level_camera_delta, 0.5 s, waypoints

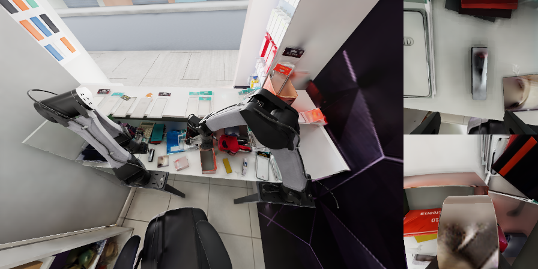R 1 612 324, 0 99 17, -9 -17 98, 46. L -432 688 319, -3 99 16, 100 2 4, 69. Camera 803, -4 84 54, 100 5 0

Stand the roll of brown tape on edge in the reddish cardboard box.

R500500500500500500456 L505513499498498497499
